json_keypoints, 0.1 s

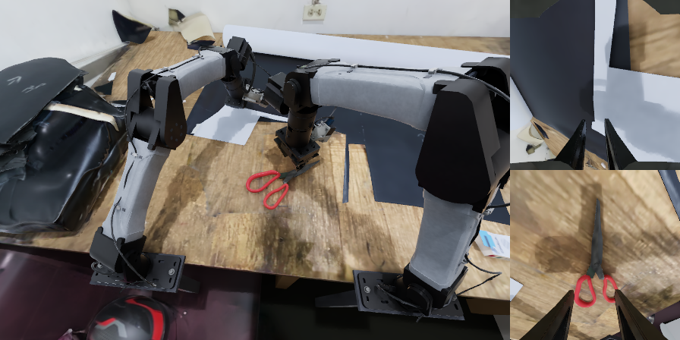R 296 -58 82, 0 0 -100, -82 -57 0, 55. L 570 117 54, 44 -9 -89, -87 20 -45, 27. Camera -54 4 553, 55 7 -83, 8 -100 -3
{"right": {"points": [296.6, -57.9, 202.1, 327.4, -36.8, 82.0, 265.4, -79.5, 82.2]}, "left": {"points": [517.2, 127.2, 161.3, 549.8, 121.6, 43.6, 590.5, 112.1, 64.7]}}

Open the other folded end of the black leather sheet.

{"right": {"points": [293.9, -62.1, 177.4, 325.3, -40.3, 57.4, 262.5, -83.7, 57.4]}, "left": {"points": [530.9, 129.1, 150.8, 563.5, 123.8, 33.1, 603.9, 114.4, 53.8]}}
